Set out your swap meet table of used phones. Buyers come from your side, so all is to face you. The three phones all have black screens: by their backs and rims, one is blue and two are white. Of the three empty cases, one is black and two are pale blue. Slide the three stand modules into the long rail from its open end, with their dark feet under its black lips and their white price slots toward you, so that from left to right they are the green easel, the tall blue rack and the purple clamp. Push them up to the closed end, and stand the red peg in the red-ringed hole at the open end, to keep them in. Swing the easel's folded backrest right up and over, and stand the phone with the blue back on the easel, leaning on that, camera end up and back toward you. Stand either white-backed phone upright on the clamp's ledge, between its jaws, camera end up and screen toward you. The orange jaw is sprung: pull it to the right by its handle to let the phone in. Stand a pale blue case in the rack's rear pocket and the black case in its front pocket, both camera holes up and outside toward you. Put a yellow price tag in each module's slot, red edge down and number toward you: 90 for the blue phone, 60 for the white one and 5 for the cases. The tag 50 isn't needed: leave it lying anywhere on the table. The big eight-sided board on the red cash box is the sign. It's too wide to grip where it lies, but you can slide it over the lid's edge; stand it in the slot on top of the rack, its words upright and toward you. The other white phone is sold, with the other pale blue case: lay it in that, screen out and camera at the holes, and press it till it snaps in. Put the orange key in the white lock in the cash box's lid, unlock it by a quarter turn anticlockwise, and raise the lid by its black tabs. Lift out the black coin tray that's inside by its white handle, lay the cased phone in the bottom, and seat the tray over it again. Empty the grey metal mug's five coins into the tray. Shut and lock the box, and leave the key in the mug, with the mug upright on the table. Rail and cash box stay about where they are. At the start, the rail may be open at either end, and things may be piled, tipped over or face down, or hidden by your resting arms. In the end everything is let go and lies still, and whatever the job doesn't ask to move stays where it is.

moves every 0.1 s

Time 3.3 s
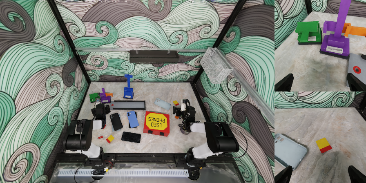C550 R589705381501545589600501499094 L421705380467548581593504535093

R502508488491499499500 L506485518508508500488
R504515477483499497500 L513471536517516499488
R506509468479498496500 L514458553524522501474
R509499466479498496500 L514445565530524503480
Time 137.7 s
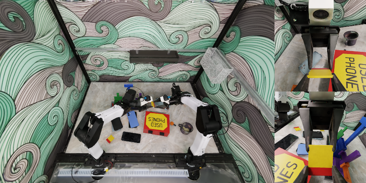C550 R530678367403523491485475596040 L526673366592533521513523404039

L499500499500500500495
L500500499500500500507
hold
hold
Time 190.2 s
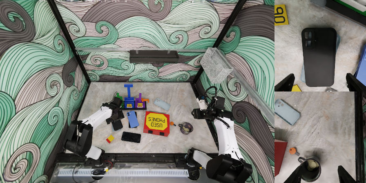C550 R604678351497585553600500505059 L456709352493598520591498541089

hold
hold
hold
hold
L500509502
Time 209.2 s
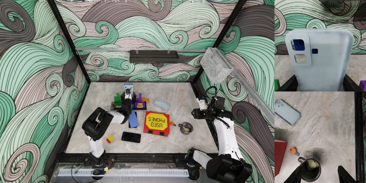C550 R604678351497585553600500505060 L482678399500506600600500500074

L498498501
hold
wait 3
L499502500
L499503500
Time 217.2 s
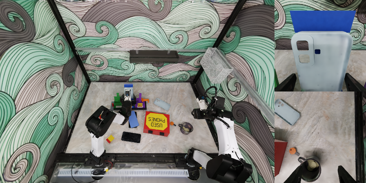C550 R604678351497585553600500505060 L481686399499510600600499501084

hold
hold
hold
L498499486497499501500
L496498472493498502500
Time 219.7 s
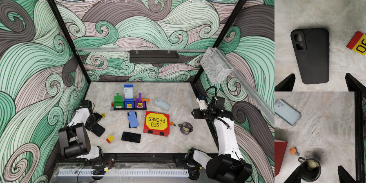C550 R604678351497585553600500505060 L417711342497600506556496583087

L493501487493495496500
L499500490494498498500
L502500490494499498500
L502500490494499498500
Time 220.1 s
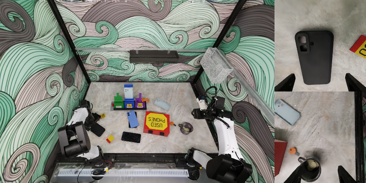C550 R604678351497585553600500505060 L416712342499600505554496584087

L502500490494499498500
L502500490495499499500
L502500491495499499500
L501500493496499499500
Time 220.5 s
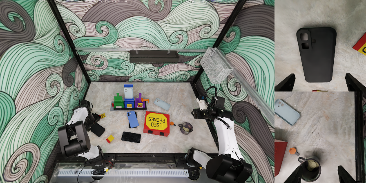C550 R604678351497585553600500505060 L416712340500600502554499584087

L500500495
L499500498
hold
hold
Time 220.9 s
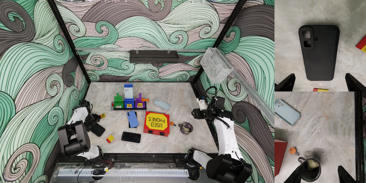C550 R604678351497585553600500505060 L416712339501600500554500584087

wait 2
L500509500501500501500
L500516500
L501521499
L501523498
L501518499
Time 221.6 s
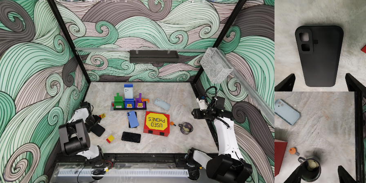C550 R604678351497585553600500505060 L417716339501600500554500584087

L500515500
L500513500
L501514499
L501515498
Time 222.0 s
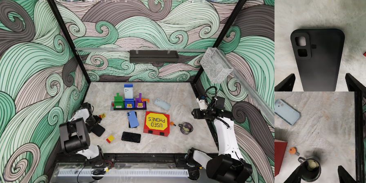C550 R604678351497585553600500505060 L416719339500600501554499584087

L501515498
L501512497
L501509498
L501507497
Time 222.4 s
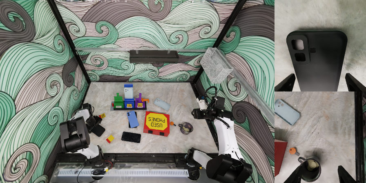C550 R604678351497585553600500505060 L416721340500600501554499584087

L501506497
L502506496
L502506495
L502505496
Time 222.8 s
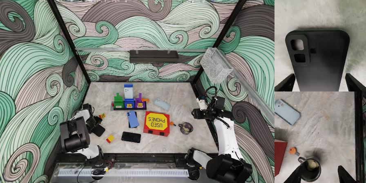C550 R604678351497585553600500505060 L417722339500600501553499585087

L500503498
hold
hold
hold
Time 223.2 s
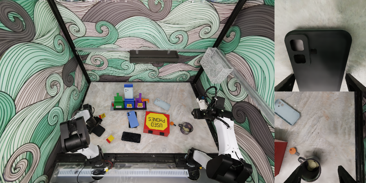C550 R604678351497585553600500505060 L416723339500600501553499585087

hold
hold
L500500499500500501460
L501500499500500501460
L500499499500500501460
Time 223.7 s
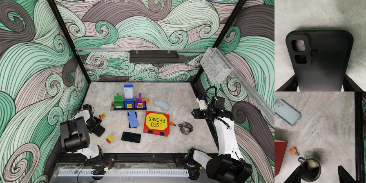C550 R604678351497585553600500505060 L416723339500600501553499585074

L500499499500500501460
L500499500500500501460
hold
hold
hold
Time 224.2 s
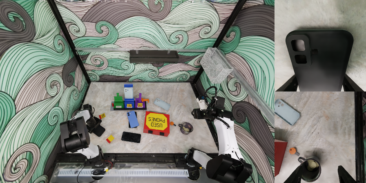C550 R604678351497585553600500505060 L416723339499600501553500585074

hold
hold
hold
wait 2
L502486494498500499490
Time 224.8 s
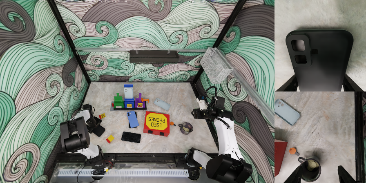C550 R604678351497585553600500505060 L416723338499600500553500585074

L503473488495500499490
L506459502503505505490
L507450522512509512490
L519450542524517519490
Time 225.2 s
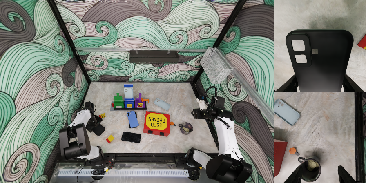C550 R604678351497585553600500505060 L419712340491599506560500580074

L527452553530522524490
L536456557533525525490
L538459557535525525490
L541458556537523523490
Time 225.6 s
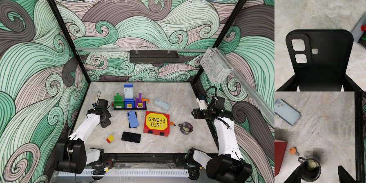C550 R604678351497585553600500505060 L434701353476589539582497556074

L545452559541523522490
L549447559543522519490
L552444558544520516490
L549445553542517512490
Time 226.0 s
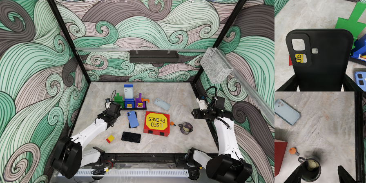C550 R604678351497585553600500505060 L451693365478565573595499530074

L546447548539515509490
L542452543536512506490
L541453539535511504490
L539452536534510501490
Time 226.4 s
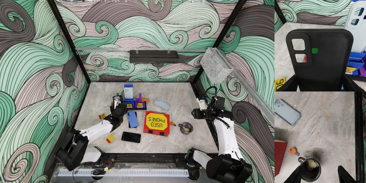C550 R604678351497585553600500505060 L464687375486541590599502515074

L539451534533510500490
L537453531532509498490
L536455529530508497490
L532461525526507497490
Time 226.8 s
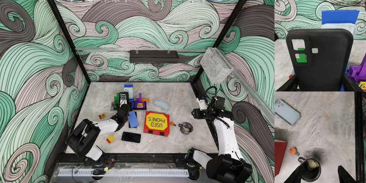C550 R604678351497585553600500505060 L474683383493523597600503506074

L529464523523506496490
L524467520518505496490
L521470518514504496490
L515470514512503495490
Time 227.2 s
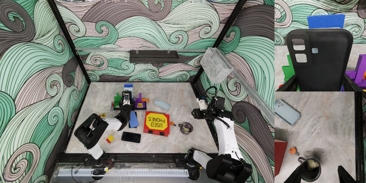C550 R604678351497585553600500505060 L479683386496515599600504503074

L512472511510503495490
L510474509509503496490
L510475508509503496490
L510475508509503496490
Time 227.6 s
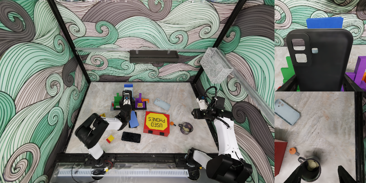C550 R604678351497585553600500505060 L479682387496514599600504503074

L509475509509503496490
L508478507508502496490
L506486505506502497490
L503493502503501498490
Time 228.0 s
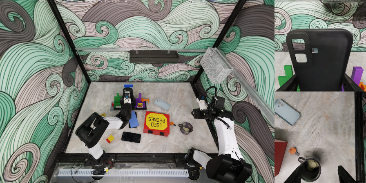C550 R604678351497585553600500505060 L481676389498507600600500502074

L502498501
hold
hold
hold
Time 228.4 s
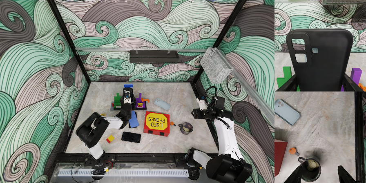C550 R604678351497585553600500505060 L481676389498506600600500502074

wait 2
L500504507499501500490
L501507513499503499490
L502508512499503499490
L499508512
